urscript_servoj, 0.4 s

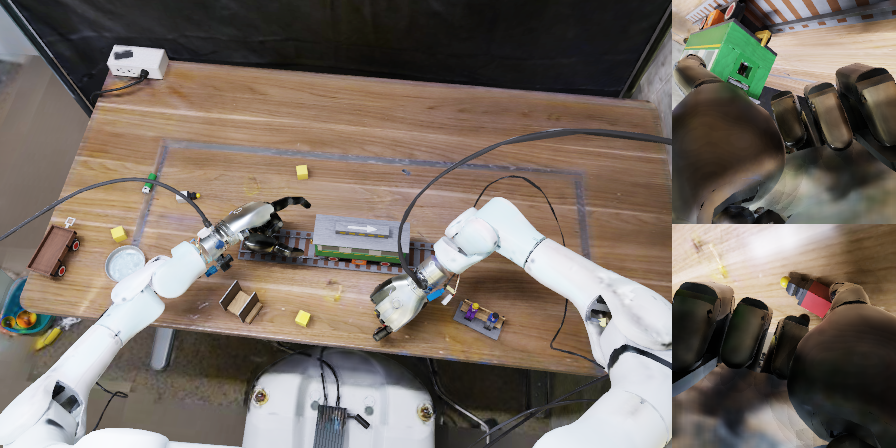R joints 8 -47 -85 -93 -109 61 -53, 346 -87 20, -17 -1 -99, 50 -86 -8, 33, tips 35 -136 244, 36 -179 244, 32 -137 144, 51 -142 133, 63 -144 118. L joints 53 52 30 -89 1 -27 -6, 505 121 99, -2 -83 -56, 100 -1 -1, 94, tips -54 115 236, -58 226 234, -17 148 143, 1 156 132, 19 161 122. Camera 32 1 1135, 43 4 -90, 9 -100 0
servoj([0.1311, -0.8250, -1.4895, -1.6241, -1.8984, 1.0679, -0.9329]) # right
rq_move(165) # right
set_thumb([0.035, -0.136, 0.244]) # right
set_index([0.036, -0.179, 0.244]) # right
set_middle([0.032, -0.137, 0.144]) # right
set_ring([0.051, -0.142, 0.133]) # right
set_little([0.063, -0.144, 0.118]) # right
servoj([0.9258, 0.9150, 0.5193, -1.5496, 0.0177, -0.4699, -0.1119]) # left
rq_move(0) # left
set_thumb([-0.054, 0.115, 0.236]) # left
set_index([-0.058, 0.226, 0.234]) # left
set_middle([-0.017, 0.148, 0.143]) # left
set_ring([0.001, 0.156, 0.132]) # left
set_little([0.019, 0.161, 0.122]) # left

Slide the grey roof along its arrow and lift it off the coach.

servoj([0.2427, -0.9267, -1.4301, -1.7406, -1.6710, 1.1724, -0.8513]) # right
rq_move(159) # right
servoj([0.9213, 0.9148, 0.5193, -1.5491, 0.0177, -0.4699, -0.1134]) # left
